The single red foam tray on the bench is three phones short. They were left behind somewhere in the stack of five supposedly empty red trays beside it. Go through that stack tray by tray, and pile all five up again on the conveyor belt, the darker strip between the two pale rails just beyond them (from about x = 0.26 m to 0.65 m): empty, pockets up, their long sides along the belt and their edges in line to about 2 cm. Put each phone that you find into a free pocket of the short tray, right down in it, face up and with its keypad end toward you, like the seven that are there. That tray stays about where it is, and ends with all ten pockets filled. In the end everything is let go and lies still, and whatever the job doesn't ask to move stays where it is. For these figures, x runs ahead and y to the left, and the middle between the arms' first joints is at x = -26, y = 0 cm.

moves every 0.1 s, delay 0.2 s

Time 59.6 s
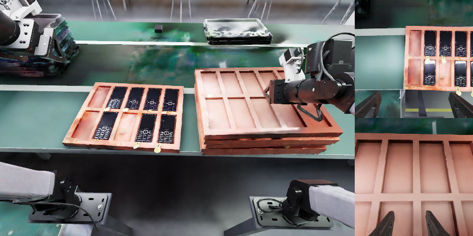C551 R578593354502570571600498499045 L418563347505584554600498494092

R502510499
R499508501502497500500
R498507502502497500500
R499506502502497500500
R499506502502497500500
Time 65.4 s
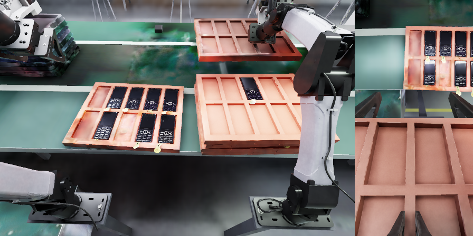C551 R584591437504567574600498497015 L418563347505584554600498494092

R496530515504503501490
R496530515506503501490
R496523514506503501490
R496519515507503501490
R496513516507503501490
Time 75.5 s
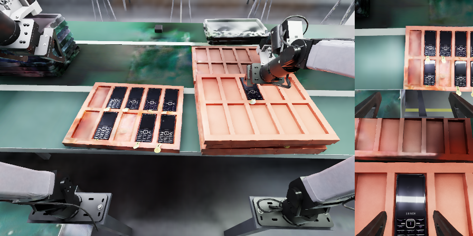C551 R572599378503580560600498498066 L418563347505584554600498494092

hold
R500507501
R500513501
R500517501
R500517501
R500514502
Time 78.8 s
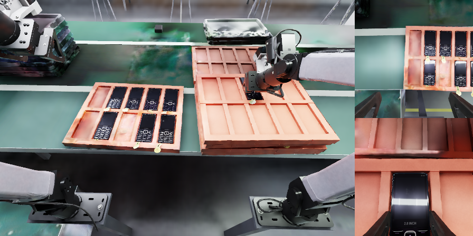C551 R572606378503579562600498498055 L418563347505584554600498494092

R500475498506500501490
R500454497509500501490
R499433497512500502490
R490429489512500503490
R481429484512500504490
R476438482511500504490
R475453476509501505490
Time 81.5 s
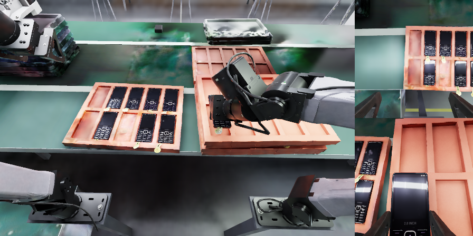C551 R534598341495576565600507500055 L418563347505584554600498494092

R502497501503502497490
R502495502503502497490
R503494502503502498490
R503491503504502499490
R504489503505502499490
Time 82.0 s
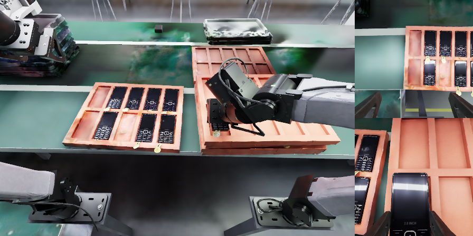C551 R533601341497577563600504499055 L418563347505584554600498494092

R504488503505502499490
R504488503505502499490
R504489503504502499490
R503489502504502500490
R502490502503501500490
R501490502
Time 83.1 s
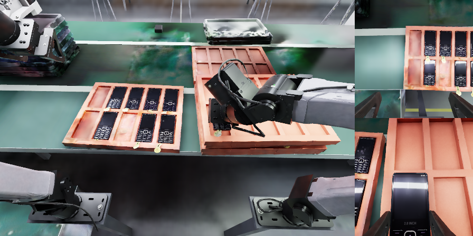C551 R535600341501576565600501497055 L418563347505584554600498494092

R498497501
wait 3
R499503499
R499506497499500499490
R499508496498500498490
R500511495497500498490
R501510496498500498490
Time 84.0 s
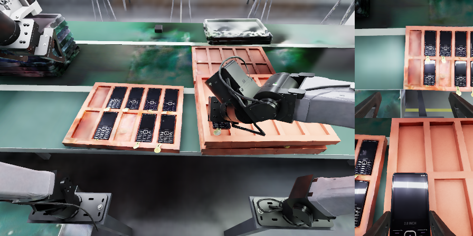C551 R534599341500575566600502498055 L418563347505584554600498494092

R502510497
R502510497
R502510498
R502510498
R502510498
R502510498
R502510498
R502509498
R502508498
R501505499
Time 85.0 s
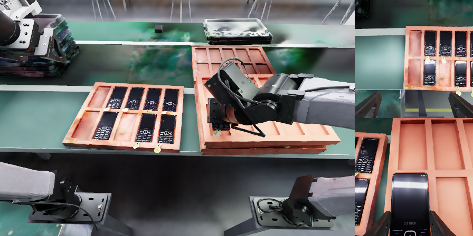C551 R534599340500576565600502498055 L418563347505584554600498494092

R500502500
hold
hold
hold
R499498501
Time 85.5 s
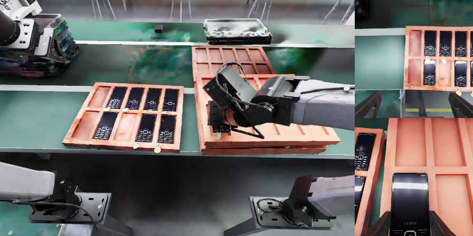C551 R534601340501577564600500498055 L418563347505584554600498494092

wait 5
R499504501499500499490
R499508501498500498490
R500510501497500497490
R500509500497500497490
R500508500498500497490
R500508500498500497490
R500508500498500497490
R500506500
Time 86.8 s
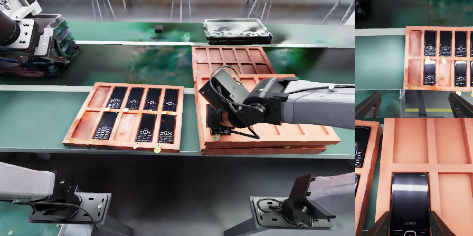C551 R534605340504578562600496498055 L418563347505584554600498494092

R500503500
R500503500
R500503500
R500503500
R500503500
R500503500
R500503500
R500503500
R500503500
R500502500
R500502500
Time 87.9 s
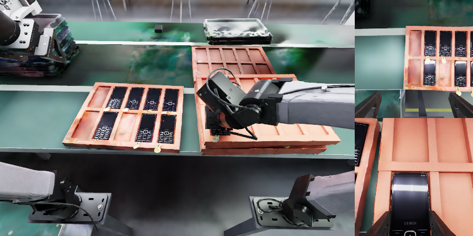C551 R534607340506579562600494498055 L418563347505584554600498494092

R500502500
R500502499
R499502499498500500514 L514505499501500500475
R500502499498500500513 L528509498501500500475
R500502499498500500512 L533511497502499500486
R498501498 L534507498504497500500
R498501498 L532506499506494501500
R498501498 L526505501506494501500
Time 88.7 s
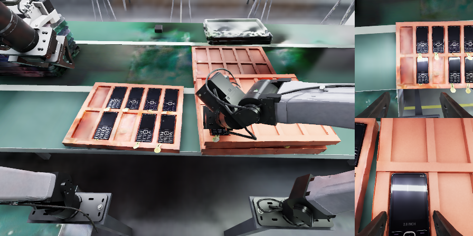C551 R534607340507578562600493497066 L427567346508586551599497489068

R498486498 L524505502505493501500
R498471498 L522505503506492500500
R498458498 L526506502506493500500
R507452497 L530507501506494500500
R517454495498499499500 L530506502507493500500
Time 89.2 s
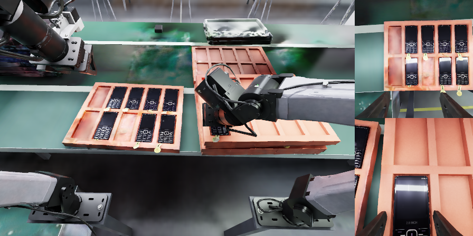C551 R533603341506578562600494498066 L441572344508585552599498489068

R525457494 L530506503507493500500
R537465495500499498500 L531508503506492500500
R545473497502498499500 L533510504506492500500
R551482498503497499500 L536513505505492501500
R537492495501495498500 L523511506504492501500
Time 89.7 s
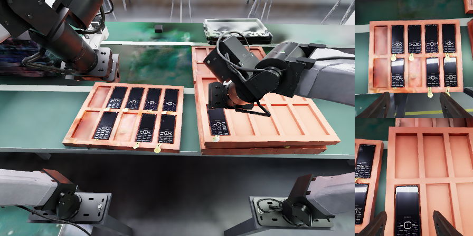C551 R538588344506578563600497494066 L456575342508583555599497489068

R531499496500493497500 L523510506505492501500
R528501499501493498500 L526510505505493500500
R535501501503493500500 L536513503505494501500
R525496500504494501500 L526511504504495501500
R519496500505492502500 L526510505505494501500
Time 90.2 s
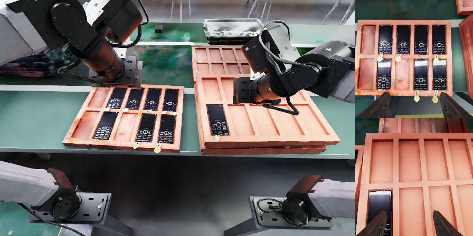C551 R554587345509577563600495492066 L470580341507582557600498491068

R517499502505492502500 L528507506506494500500
R524504503505493501500 L537510504506495500500
R517500502505493501500 L530505505506496500500
R513501503506492501500 L530501507507495498500
R514504504507492502500 L533499507508495498500
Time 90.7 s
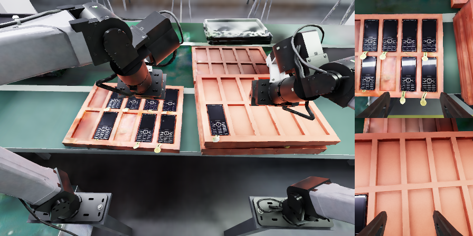C551 R567589347509576564599495491066 L483587340504582556600500492068

R521509504507493502500 L541502506508495498500
R513503503507493501500 L531502505507496499500
R510504505508492501500 L530503505507496499500
R512508507509492501500 L532502505507495499500
R519515507509493502500 L541504505507496499500
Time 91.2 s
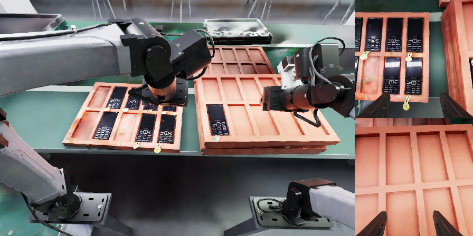C551 R577595348509576564599496491066 L495592339504581559600500493068

R512508506509493501500 L531503504506497499500
R499495507509491501500 L529505503506496500500
R492487507509491500500 L531503503507496500500
R492487505508492500500 L541505503507496500500
R493489503507494500500 L528507501505497501500
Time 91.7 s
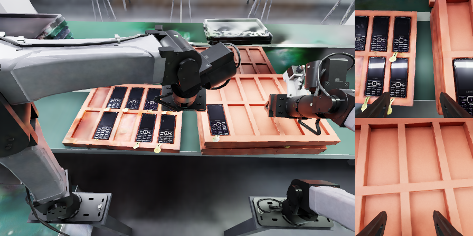C551 R584603348508575566600497491066 L509595339505579561600498495068

R494490501506494500500 L525508501505497502500
R495492500505496500500 L523505502505497502500
R497495500503497500500 L528505502506497502500
R498499500 L523507500505497503500
L515508499504497505500
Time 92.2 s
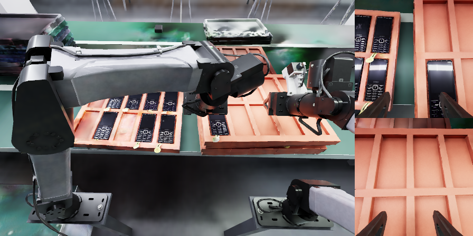C551 R582600349504571571600498496066 L524598339507577563600494496068

L509506500504497505500
L506504500504497506500
L504504500504498506500
L502504499503498506500
L501505499503498506500
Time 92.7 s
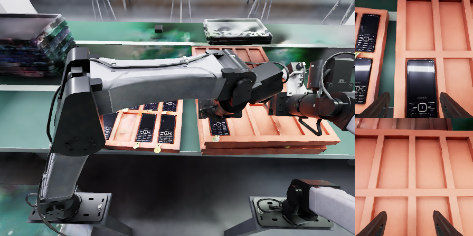C551 R581600349503570571600498498066 L533601339508576565600493497068

L501504499503498506500
L502505499503499506500
L499505499503499507500
L496504500503499507500
L494503500503499507500
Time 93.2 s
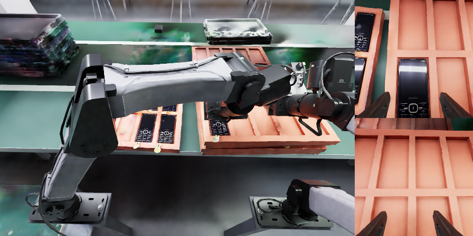C551 R581600349503570571600498498066 L536602338508576565600492497068

L494502500503499506500
L494502500503499506500
L494502500503498506500
L495502500503499505500
L495502500502499504500
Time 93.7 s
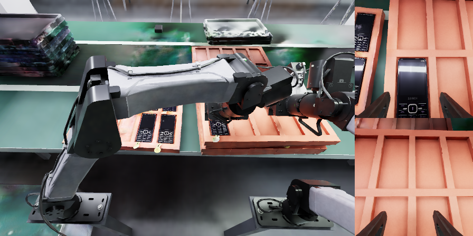C551 R581600349503570571600498498066 L536602338506575565600494497068

L496501500
L497501500
hold
hold
hold
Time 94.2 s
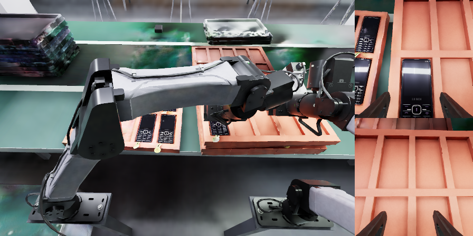C551 R581600349503570571600498498066 L535603338502574567600498498068

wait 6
L502507498
L503512497
L503512497
L503515498
L503514500
L504513501
L505511502500499496500
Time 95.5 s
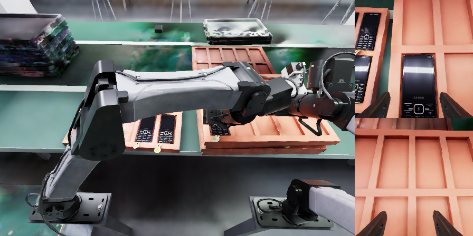C551 R581600349503570571600498498066 L534606337500575567600501498068

L506509502501499496500
L505510502501500496500
L505510502500500497500
L505507502500500497500
L504506501499500497500
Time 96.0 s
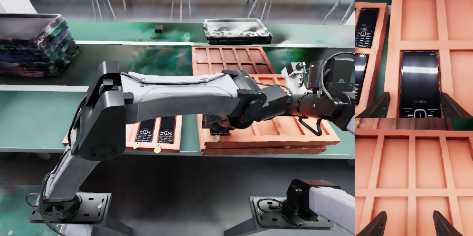C551 R581600349503570571600498498066 L534610337500574567600502499068

L504506501499500497500
L504506501499500497500
L504505501499500497500
L504505501499500497500
L504503501499500497500
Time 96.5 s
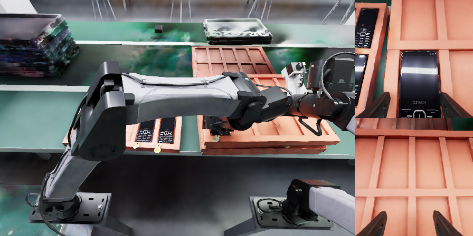C551 R581600349503570571600498498066 L534611337500574568600502499068

L504503501499500497500
L504503501499500497500
L504503501499500497500
L504503501
L504503501
L504503500
L504503500
L504503500
L504503500
L505503500499500498460
L506504500499500498460
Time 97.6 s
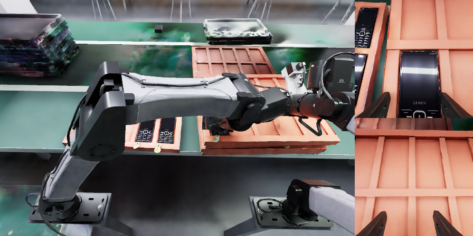C551 R581600349503570571600498498066 L534611337500574568600501499068

L502504500499500500460
L500504500498500501460
L500504500498500501460
L500504499
L501504499
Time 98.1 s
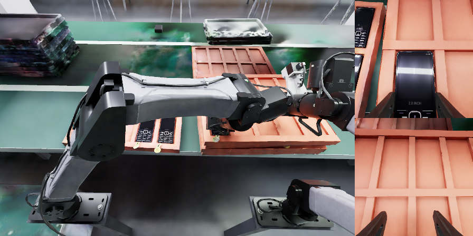C551 R581600349503570571600498498066 L536611337502573568600498499054

L501504499
L501504499
L501503499
L501503499
L501503499
L501503499
L501503499
L500503499
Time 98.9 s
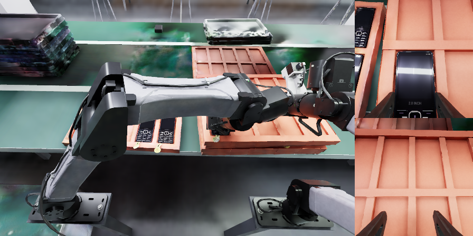C551 R581600349503570571600498498066 L536611337502574568600499499054

L500503499
L500502499
L500502499
L500502499
L500502499
L500502499
L500502500
L500502500
L500502500
L500488499501500496490
L500474499502500493490
L499454499502500491490
L497434500503500490490
L484429501504501491490
L469427502506501492490
L467434505509500495490
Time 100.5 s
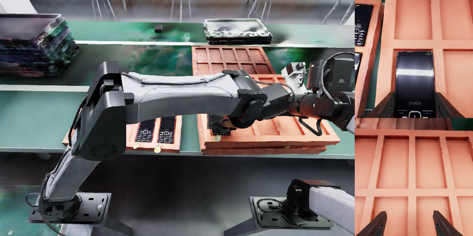C551 R581600349503570571600498498066 L537609336504576565600496498054

L461441510510499495490
L459452513512499496490
L449462512512499498490
L449460514513500496490
L466454515513500493490
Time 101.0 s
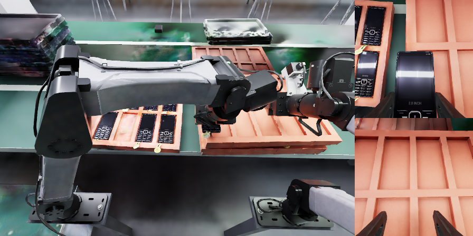C551 R581600349503570571600498498066 L525604334504578562600497497054

L468453516514500493490
L466456515515500493490
L463462513514500495490
L459461514514499496490
L460459516515499495490
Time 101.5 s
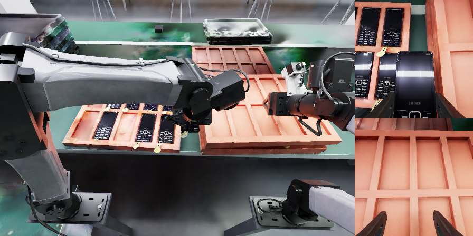C551 R581600349503570571600498498066 L511604335504577563600499495054

L458462515515499495490
L455463515515500496490
L454463515515500496490
L453465515515500496490
L452467515515500497490
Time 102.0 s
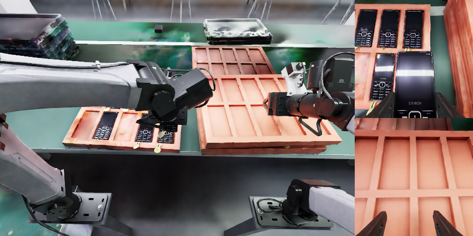C551 R581600349503570571600498498066 L495605337503576565600500495054

L453468514515500497490
L453469514515501498490
L468468513514501497490
L468469513514501497490
L465471512514501498490
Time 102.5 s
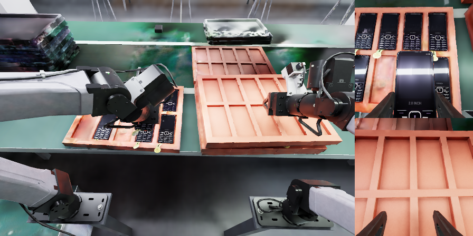C551 R581600349503570571600498498066 L476605338503574567600501494054

L455474512514500499490
L466471511514500498490
L468471512514500498490
L466473512514501499490
L457475511514500500490
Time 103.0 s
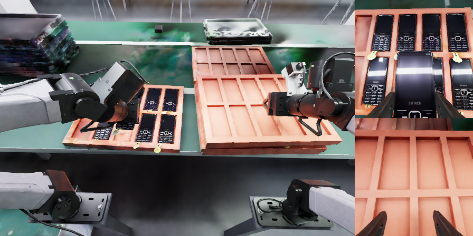C551 R581600349503570571600498498066 L463606340504573569600502493054

L455474511515501500490
L456474511516502501490
L467474511515502501490
L469474511515503502490
L468474512515504502490
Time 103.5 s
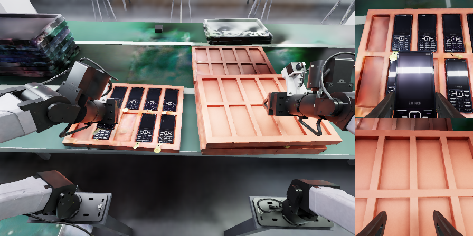C551 R581600349503570571600498498066 L446607341503572570600502494054

L461475512516503502490
L460474512516503503490
L464476512516505503490
L466478513516505504490
L469488512515506505490
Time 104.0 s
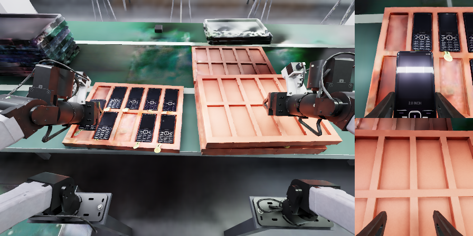C551 R581600349503570571600498498066 L431610342502571571600501495054

L473494513514506505490
L478496514513506506490
L485496515513505506490
L490492516513504507490
L491489517514502507490
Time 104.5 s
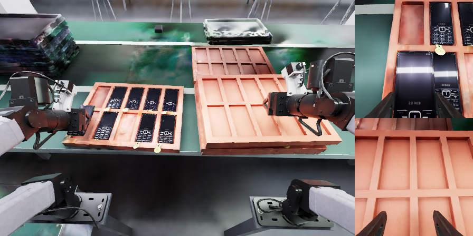C551 R581600349503570571600498498066 L420618341506572570600499493054

L490486517513501507490
L488485516513499507490
L488483515513499507490
L489483515512499506490
L489483515512498506490
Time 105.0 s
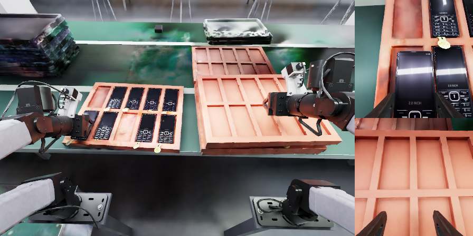C551 R581600349503570571600498498066 L420625341509572569599498489054

L489483514511498506490
L488483514511498507490
L488481514511498507490
L489480514511498507490
L489479513512498507490
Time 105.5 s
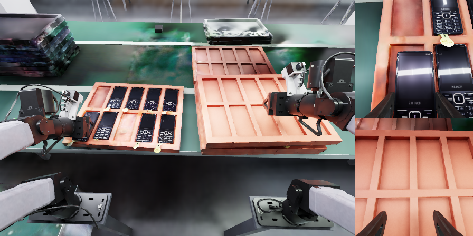C551 R581600349503570571600498498066 L420627342510572569599497489054

L489479512511498507490
L489479512511498507490
L489479512511498507490
L489479512511498507490
L489480511510498506490
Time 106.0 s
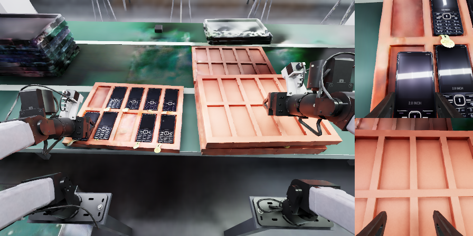C551 R581600349503570571600498498066 L420627342510571570599498488054

L490482509508498505490
L493489505504498504490
L496495502501498502490
L498497501
L500497501
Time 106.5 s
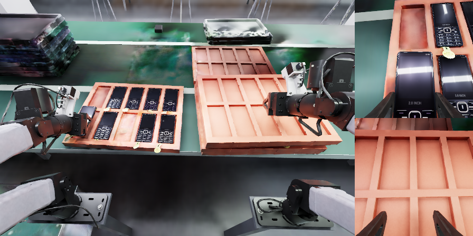C551 R581600349503570571600498498066 L418623345506565576599503489054

L501497501
L501497501
L501498501
L501498501
L501498501
L501498501
hold
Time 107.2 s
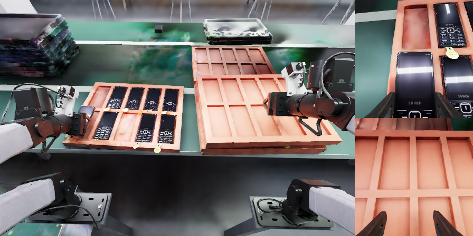C551 R581600349503570571600498498066 L417623345504565576599504490054

L501501499
L501503498
L501502498
L501502499
hold
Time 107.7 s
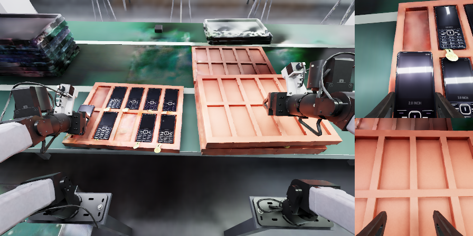C551 R581600349503570571600498498066 L417622345504565576599504491054

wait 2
L500504501
L500507502
L500509502499501500490
L500510503
L500506504
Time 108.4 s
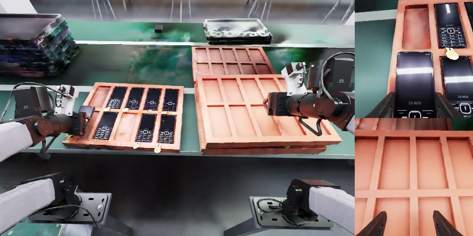C551 R581600349503570571600498498066 L417623345505566575600503491054

L500503504
L500502503
L500503502
L500503501
L500503501
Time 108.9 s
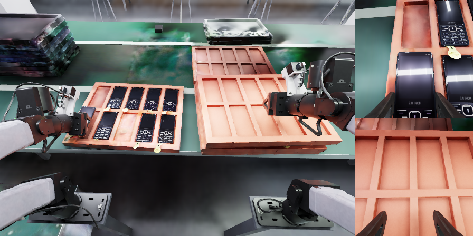C551 R581600349503570571600498498066 L417624345505567574600503491054

L500504500
L501506499
L501505498
L501503498
hold
